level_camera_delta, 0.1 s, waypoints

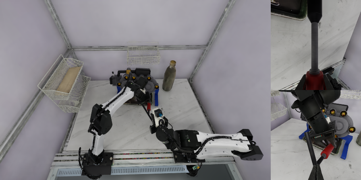R 96 589 295, -37 26 89, 92 -4 39, 0. L 100 690 446, 55 83 4, 82 -55 14, 24. Camera 881, 0 77 64, 100 0 0

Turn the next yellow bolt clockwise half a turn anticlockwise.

R501495501500503504500 L491495504501498502476
